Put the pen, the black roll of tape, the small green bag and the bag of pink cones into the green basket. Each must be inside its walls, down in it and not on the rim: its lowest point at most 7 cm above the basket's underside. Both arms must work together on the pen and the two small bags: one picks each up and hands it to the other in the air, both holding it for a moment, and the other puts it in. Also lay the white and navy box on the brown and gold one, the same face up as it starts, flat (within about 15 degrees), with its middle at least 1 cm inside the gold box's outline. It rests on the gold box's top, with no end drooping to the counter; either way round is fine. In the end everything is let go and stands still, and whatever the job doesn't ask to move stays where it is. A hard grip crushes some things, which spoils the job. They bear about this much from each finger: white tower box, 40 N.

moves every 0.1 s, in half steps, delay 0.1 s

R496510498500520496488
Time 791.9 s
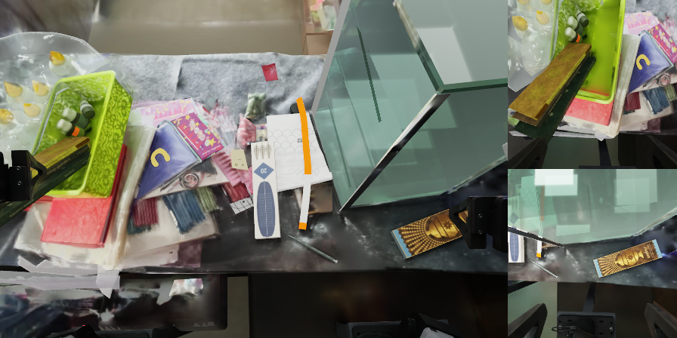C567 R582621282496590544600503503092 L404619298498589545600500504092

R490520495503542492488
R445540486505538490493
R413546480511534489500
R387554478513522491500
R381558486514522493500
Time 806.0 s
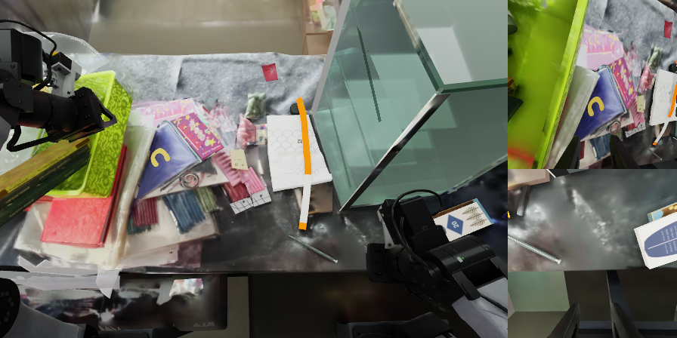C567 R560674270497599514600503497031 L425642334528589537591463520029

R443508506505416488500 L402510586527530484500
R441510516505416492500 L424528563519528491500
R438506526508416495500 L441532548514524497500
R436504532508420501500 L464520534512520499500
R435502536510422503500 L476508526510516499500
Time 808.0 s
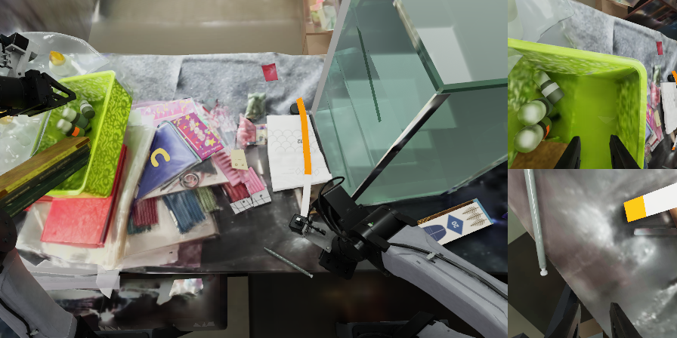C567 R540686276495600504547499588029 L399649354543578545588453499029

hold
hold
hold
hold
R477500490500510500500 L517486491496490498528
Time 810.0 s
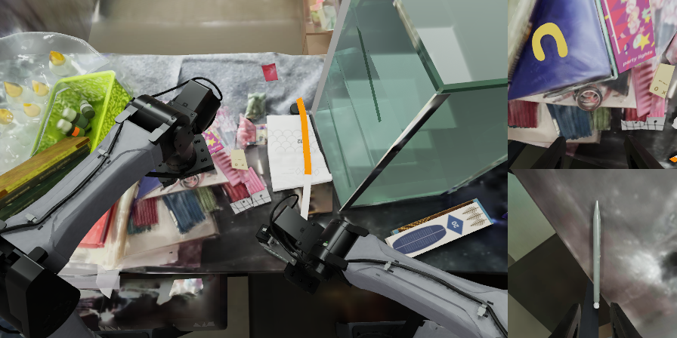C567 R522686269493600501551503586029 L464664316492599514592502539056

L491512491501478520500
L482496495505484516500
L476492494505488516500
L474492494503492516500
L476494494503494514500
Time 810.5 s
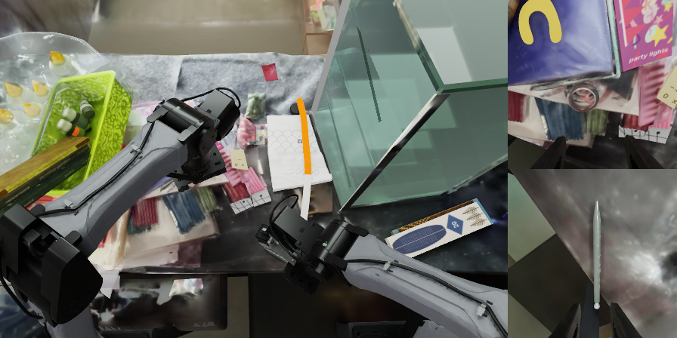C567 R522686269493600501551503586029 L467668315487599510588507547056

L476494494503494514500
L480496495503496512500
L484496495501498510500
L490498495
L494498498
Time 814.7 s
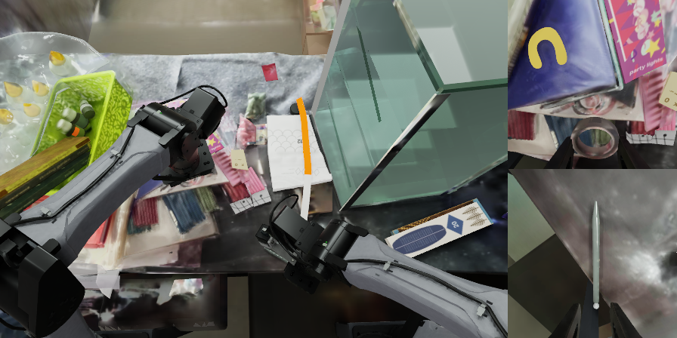C567 R522686269493600501551502586029 L460664319492598520593500536041

R494500506502500502500 L408382554533542458500
R489498509504500504500 L416398565533542454500
R491516507 L417412573533538452500
R498534502502500502500 L418408581538536448500
R502542498 L412408594541534455500
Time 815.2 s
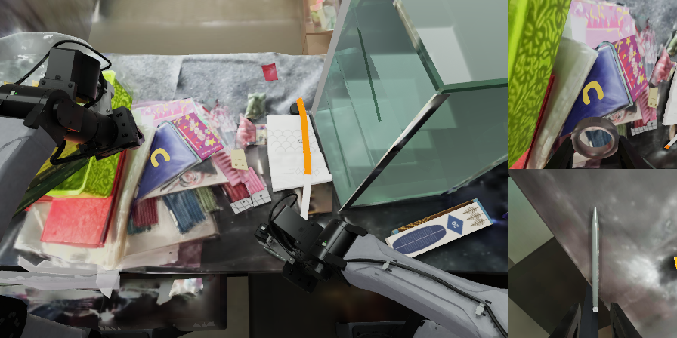C567 R521687270491600503551502586029 L434648328519593532593473524041

R511544493 L407424604541532461500
R509538493 L403470596532530474500
R506534494 L402502582525530484500
R511534493498500496500 L424520559517528491500
R515534489496500496500 L441524546512524497500
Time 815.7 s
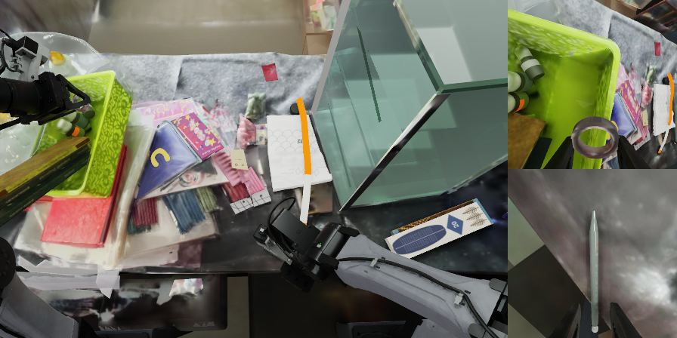C567 R520692271491600503551502586029 L409643346537581545588454511041

R515526489496498496500 L466514530510520497500
R515520489 L480502523510516499500
R513514491 L497488514508512497500
R513514491 L505478508508510497500
R515514489 L512476505506508494500
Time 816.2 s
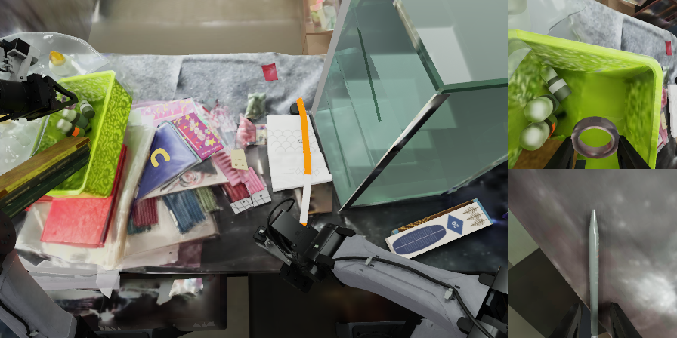C567 R520694271491600503551502586029 L397651353540580544589455502041

R515514489 L514476505506506494500
R513510491 L512478505504504494500
R508506495 L512478505504504494500
R506506496 L510482503504504496500
R506506496 L508490501
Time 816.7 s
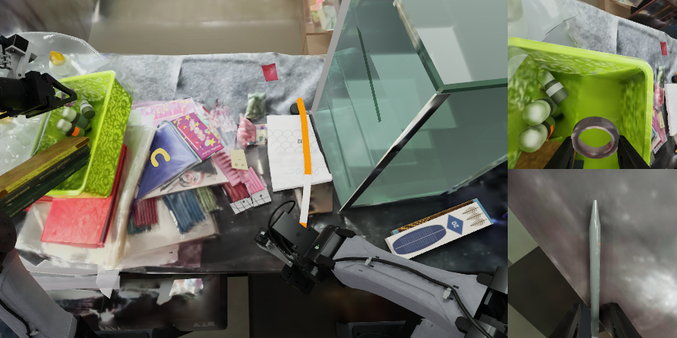C567 R521695270492600502551502586029 L398649354541579546589454499041

R506506496 L506498498
R506506496
R506506496
R506506494
R506506496
R506506496498502498471 L508524505492502501490
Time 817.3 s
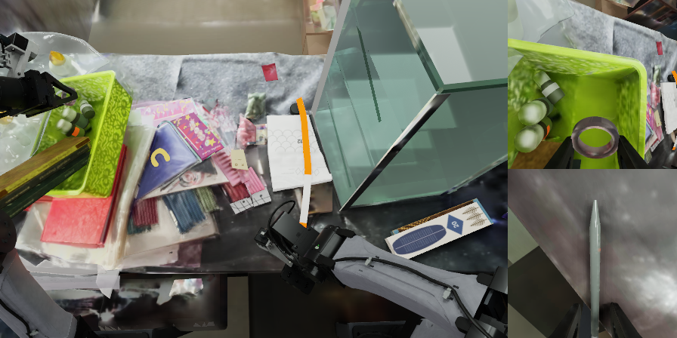C567 R522695270492600502551502586029 L398648354543578545588453498041

R506506494498500498471 L516548507484506501490
R506504494498502498489 L522578524480508501490
R507504492496502500494 L534598532478512503490
R505504492496500500494 L534592532482510505490
R505504492496500498494 L526578528487508507490
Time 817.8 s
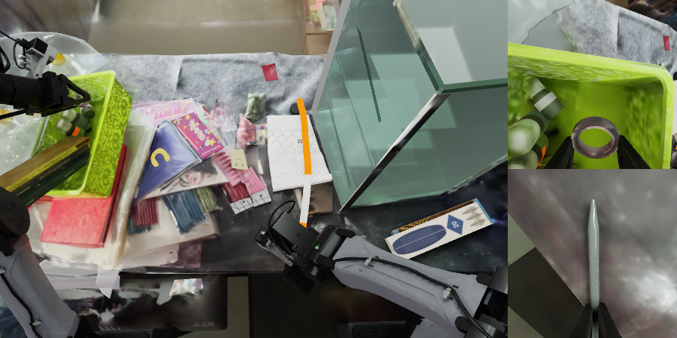C567 R522695270493600503551501586007 L402659359546580538587451498040

R515506485492500493494 L517556509491504507490
R526506478489502489494 L512544497491502507490
R522478477489500491494 L507532492494500506490
R520450475488500493494 L502526494496500506490
R496416494490502501494 L500514500499498508514
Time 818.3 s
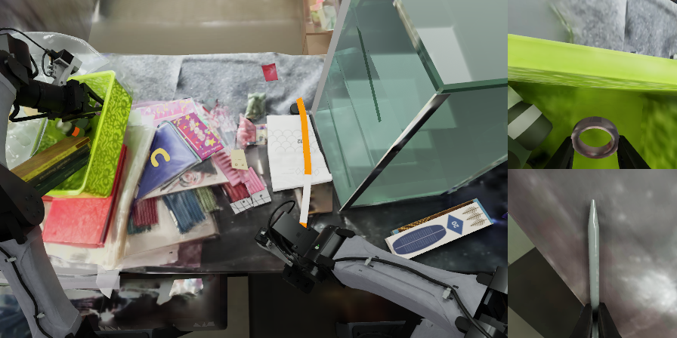C567 R522695270494600503551501586007 L406669360548582530587450498040

R467384518493506514494 L498508504501498508514
R424374561496514530494 L498506504501500508511
R408384584494520536494 L500502502504500506500
R405402598488524535494 L493482491504498504500
R403420598482524533494 L485458481506498502500
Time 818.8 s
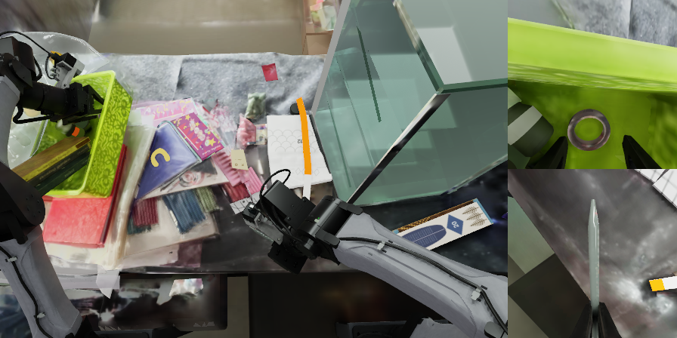C567 R511677280482598502554508584007 L406672359547583529587451499053

R399424596480524533494 L466408472514492501500
R397418597482526537494 L452366463520488501500
R397414599484526537494 L457338459522478495500
R399416600484526537494 L473330458521472489500
R410422592486524533494 L536352466515472479500
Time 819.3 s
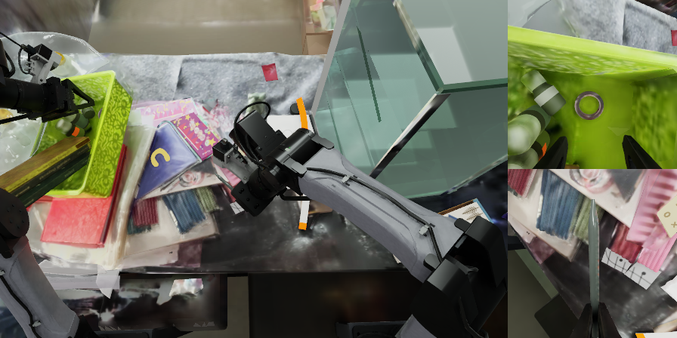C567 R490665303462593501561525575007 L400657356544581539588453500053

R422432581486520531494 L588374476512472469500
R444444560488516525494 L627398482515474461500
R459452547491512519494 L643404491525476456500
R478464525491510513494 L639414483535476452500
R489472511493508510494 L628416476545474449500
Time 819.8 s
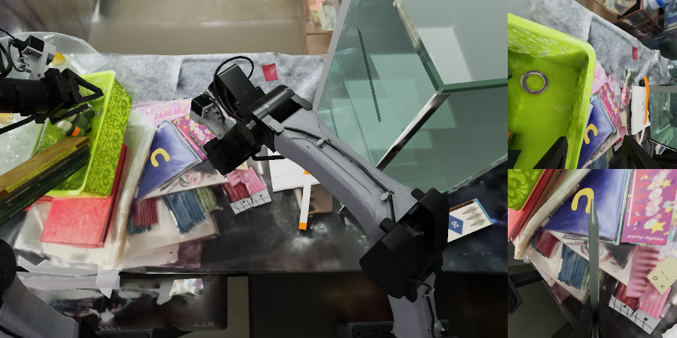C567 R475656318449586503563535569007 L418641347550572549578439511053

R500480502493506508494 L619428466552474447500
R500480502494504506494 L617432462556476446500
R500480502496504506494 L615440458556478446500
R500480504496504506494 L609444457554480447500
R500482506498504506494 L593450464549482453500
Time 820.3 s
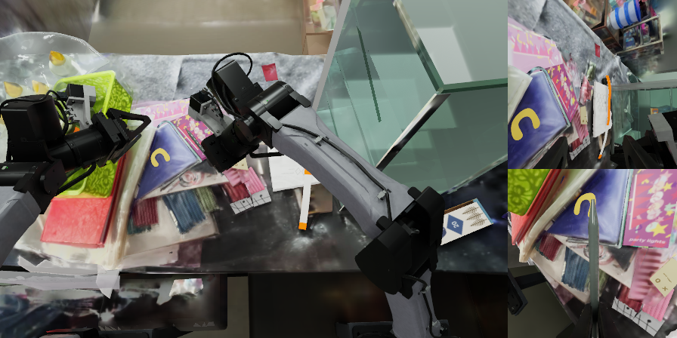C567 R475655318448585501564538567007 L445644331560548564557418508053

R500484506 L576450471545482459500
R500492502 L553446485538482466500
L537442492534484474500
L521438517531484480500
L516444535527486486500
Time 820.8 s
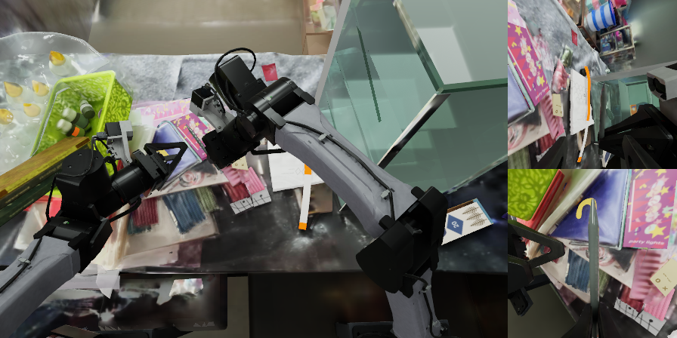C567 R475654319446584501564540566007 L462649322565530569542409500053

L517454547523488489500
L521470551517490491500
L522470556517492491500
L520462557521494491500
L515468553519494491500
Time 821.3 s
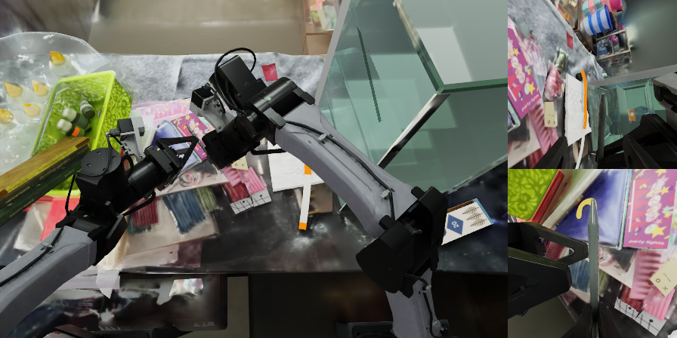C567 R475654319446584501564540566007 L467651327565528571541409499053

L511476547516494493500
L508468535516494493500
L504458528516494493500
L500450524517492491486
L500450524517492491486
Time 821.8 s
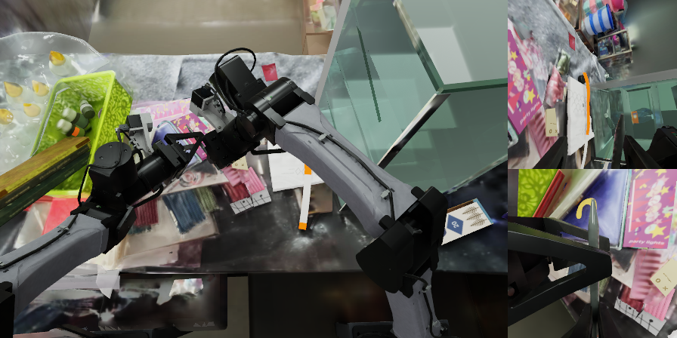C567 R475654319446584501564540566007 L469654331565528571541409499050

L501452522516494493492
L501454520516494493500
L501460518514494493500
L499474512510496495500
L500486506504498498460
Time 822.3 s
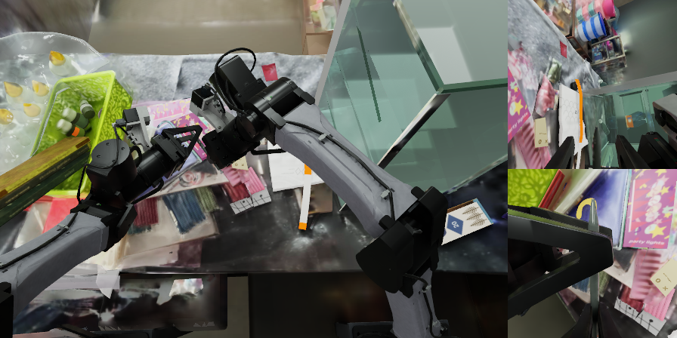C567 R475654319446584501564540566007 L469649333564522574538408494040

L500496502502500500460
L500502500500500500483
L502496498502502500494
L502496498502502500494
L502494498502502500494
L502496498
L502496498
L502496498
L500496500
L500496498
L502496498
L500496500
L500496500
L502496498
L500496500
L500496500
L500496500
L500496500
L500496500
L500496500
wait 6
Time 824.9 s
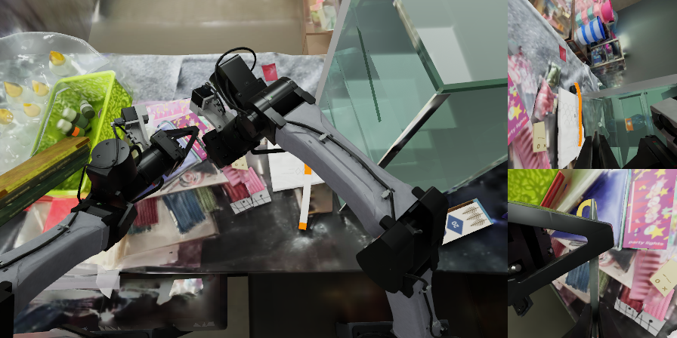C567 R475653319446584502564540566007 L468649334562521575538408494006

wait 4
R500502500500500500530
R500502500500500500530
R500500500500500500522
R498492504 L498508496
R498490504 L498514496494500502494
R496490504 L498514496494500502494
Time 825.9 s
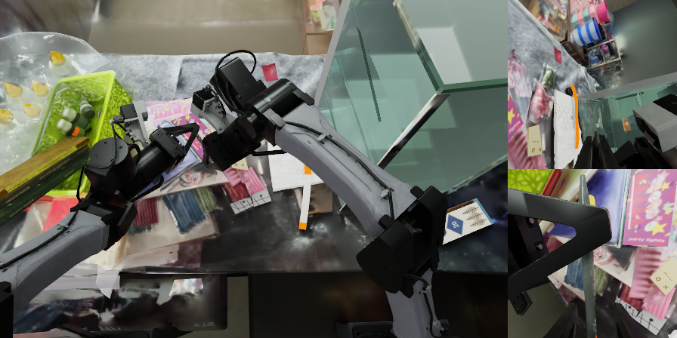C567 R475655319447585501564540565035 L469646334563518576538408491006

R514472507502502500500 L503520492492504501494
R531454510504506496500 L505526488490506501494
R546436537516522495531 L487532491484510507494
R560430566526538494531 L468538496479512511494
R561460580533554488517 L426542503470512522494
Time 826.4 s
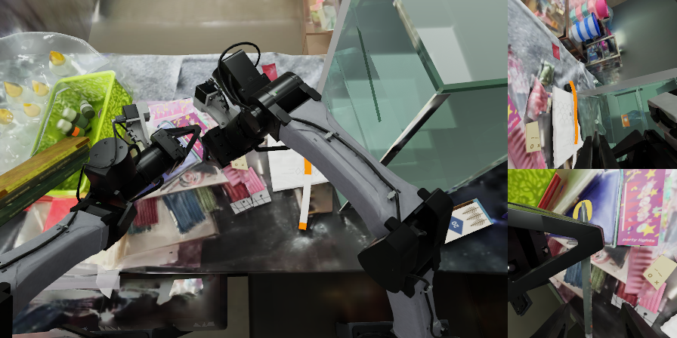C567 R478650321448586506568537564057 L469647333566520573537408492006

R554492586537564482500 L391538511466510532494
R544528587538570478500 L367520505461514546494
R538548595540574477500 L362512493456520553494
R532550596544576477500 L363510481450526559494
R526544594547574479500 L368520469444530562494
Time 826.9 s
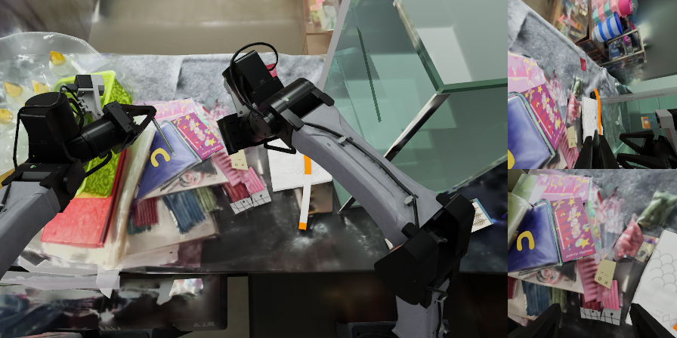C567 R490653334470588536591515539065 L444639342559540570557418499006

R520556592543570479500 L369542481442532562494
R520580590538568476500 L360558493442530560494
R516616593524558476500 L357578505451526551494
R508624597517548481500 L363596505459524543494
R504606594511534489500 L394624491460520527494
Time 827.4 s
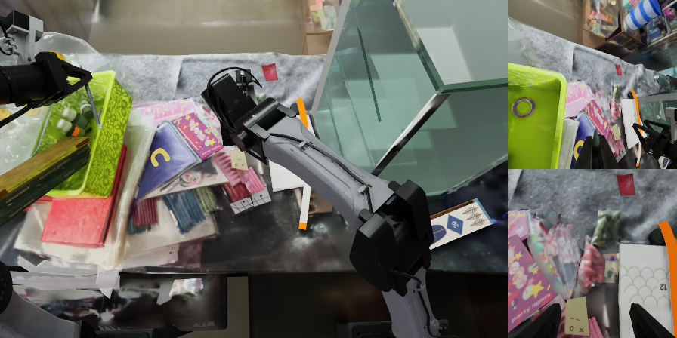C567 R493667348501582557600495506065 L416629353546565561583444497006

R511592583504524494500 L419632489465516518494
R514568567502516498500 L443620482467512508494
R524558554500514498500 L457596487474508504494
R524546532498512496500 L473568486478506501494
R515538515496508494500 L485556483478502499494
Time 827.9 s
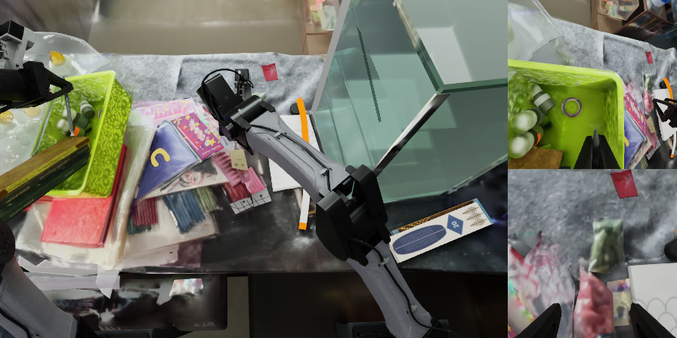C567 R492679361508580559600494495065 L401642356542574553589454495006

R510534505496506494500 L491552477478500497494
R508532503496504494500 L493556478476500496494
R510536503496504494500 L495556478476500494494
R510534503496504494500 L495556478476498494494
R510532503498504494500 L493550480478498495494
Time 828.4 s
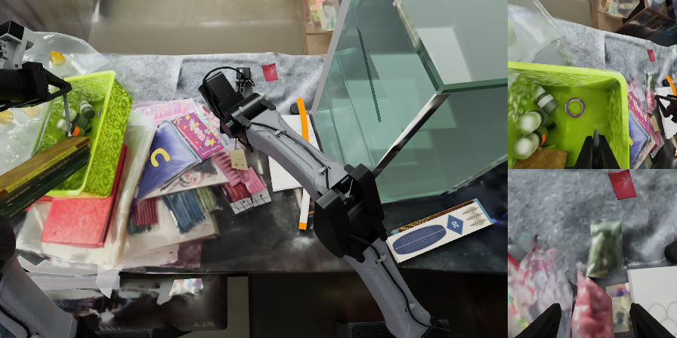C567 R493680362508580559600494495065 L401642356542574552589455493006

R508520503 L495536482484498497494
R506504502 L499520486490500497494
R504498502 L503508492
R504498502 L504506496
L502504498
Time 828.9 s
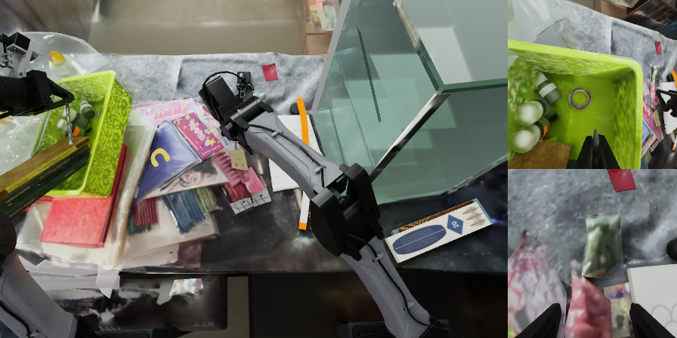C567 R494684362511581558599491493065 L400648353543578546588453498006

L502504500
hold
hold
hold
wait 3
R498496504
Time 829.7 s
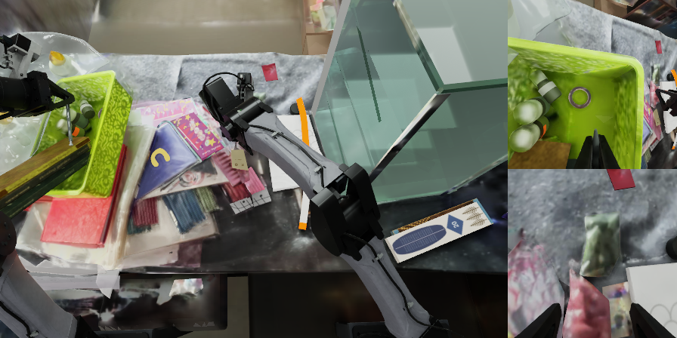C567 R494685362512581558599490493065 L400649353543578545588453498006

R498494504
R498494502
R498496502
R498496502
R498496502
hold
R499510508502494502500 L510522495490504501494
R499524514502488504500 L517546487480508501494
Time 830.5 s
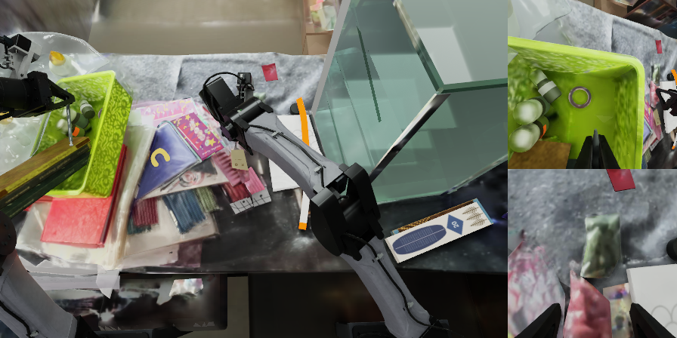C567 R494685362512580558599491493065 L400649353543578545588453498006

R501534512500488502500 L526570496474512502494
R495522510502490504500 L532576506474514504494
R487506507504492504500 L533560514482514507494
R484508501502492504500 L531544512489512507494
R486504495498492504500 L524530498491508507494
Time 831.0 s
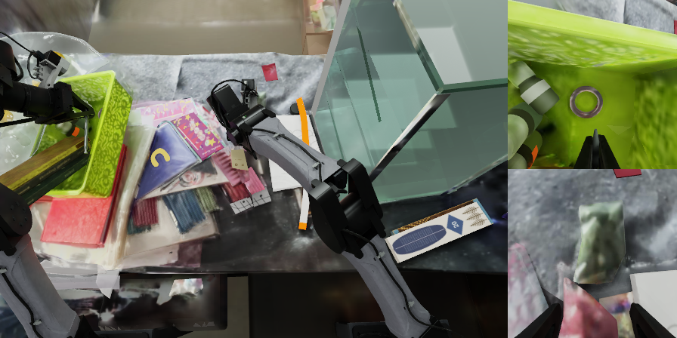C567 R496692363511580558599490494065 L404665355547583531587451499006

R491504489496492504500 L519522491494504506494
R501506478488494501500 L513516491496502506494
R510504471484494501500 L509508493496502506494
R507502460478496501500 L504490504504502506516
R501502448472496500500 L502484506506502506516
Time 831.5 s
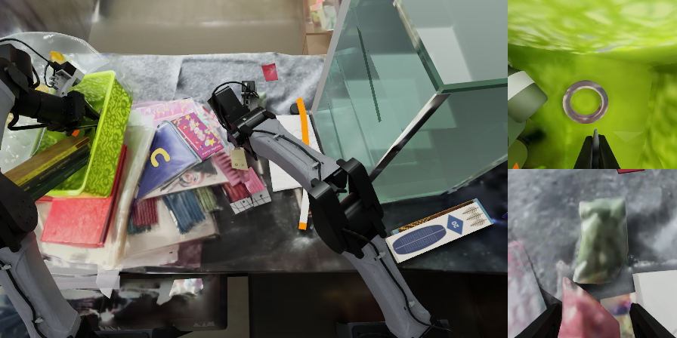C567 R496694363510581558599491495065 L407671353548584524587450500007

R489494449474496502500 L504484506506502506513
R479490449476496504500 L503484508506502506500
R479490453482496505500 L502484506506502506500
R485494455486496503500 L502484506506500504500
R487504459488496501500 L498484506506500504500
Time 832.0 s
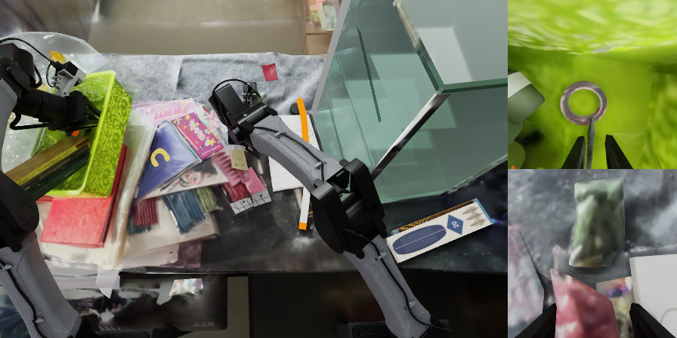C567 R497693359510585551599491495065 L407671353547585524587452500021

R489510461488496501500 L498482506
R488508463490494501500 L498484504
R488508465490494499500 L500482502
R488508465488494499500 L500482502
R488506465488494499500 L500484502
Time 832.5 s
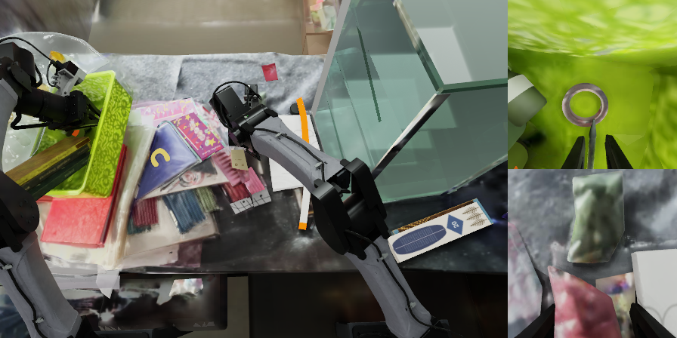C567 R497694359510586551600492494065 L407671353546585524588453499021

R488506465488494499500 L500488502
R488506465488494499500 L500496502
R486506467488494499500
R488506469490494499500
R491506477492496499500
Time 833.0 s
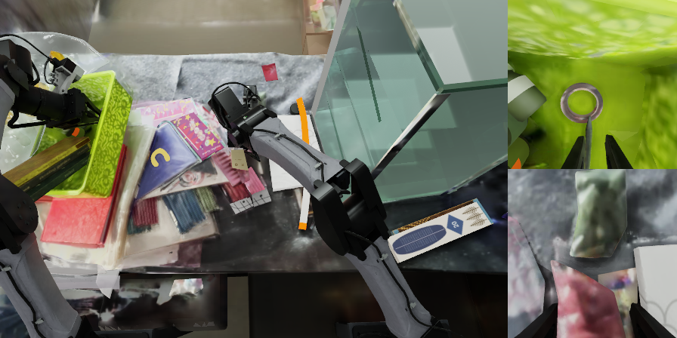C567 R496694357509586550600492495065 L407669353546585526588453498021

R497506486494496500500
R503504492
R502504494
R504504496
R504504498
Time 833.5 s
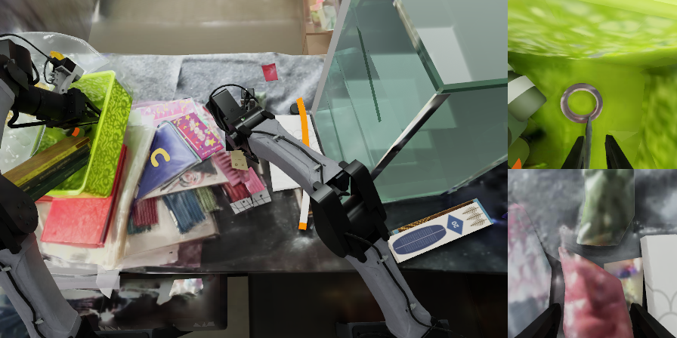C567 R495694355508587548600493496065 L407669353545585526588453498021

R504504498
R504504498
R504504498
R504504498
R504504498
R504504498
R504504498
R502504500 L498492498500498498500
R500506502 L494480496502498498500
R498506502500500500464 L486462493506496496500
R498506502500500500464 L479446489508494497500
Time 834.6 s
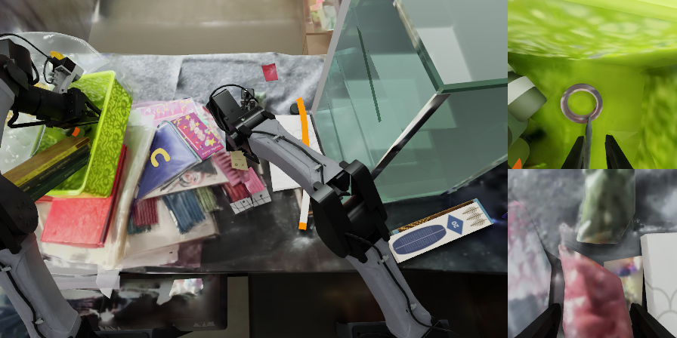C567 R495694354508588547600493497065 L407669354545585526588453498021

R500504504502502500476 L473422486512490495500
R502504504502502500477 L463404484516488495500
R500504506504498498477 L469394482517482491540
R497502510504494496490 L481390483515478487540
R504494524506490496490 L515402479509478483536
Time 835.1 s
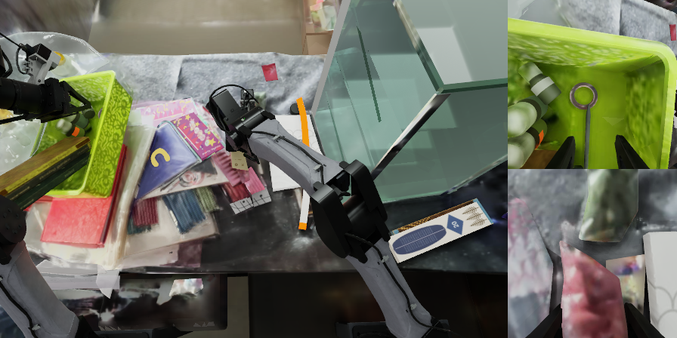C567 R495694354507588547600493498053 L402657353543583536589454498039

R513488539510488495490 L542416477503478478516
R517486547512488497490 L566436474498480474509
R517484551514492499490 L582454477494482470500
R513464551516496505490 L595468482494488468500
R509444553519502509490 L597474486494490466500
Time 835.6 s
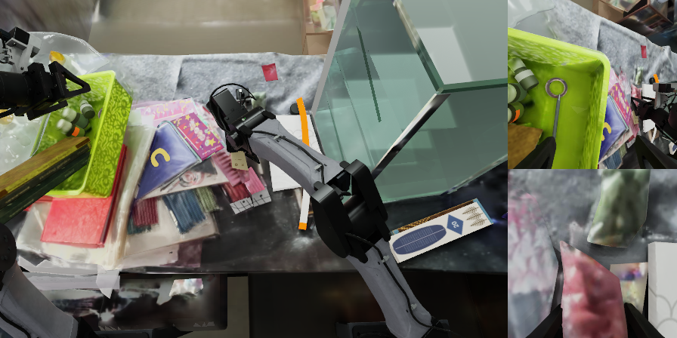C567 R495694355506588548599489508053 L410639349546576546584446507075

R499388552527502522490 L595478486496494464500
R487330551534502532490 L595480488498496464500
R462282534537496549490 L595486486499500462500
R439250520538490561490 L597490488499502460500
R423272489528482566490 L595496488499506460500
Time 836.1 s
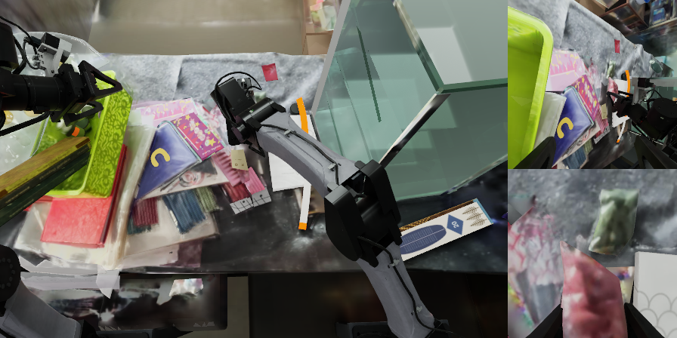C567 R495685356500587549599494511053 L427637346557569544574433510075

R408308466517474569490 L595498488499508460500
R405366446506470565490 L589500486499508462500
R398398433498466560490 L585500486498508464500
R404416441498470554490 L573496485500508468500
R413418454501476550490 L565496486500508470500
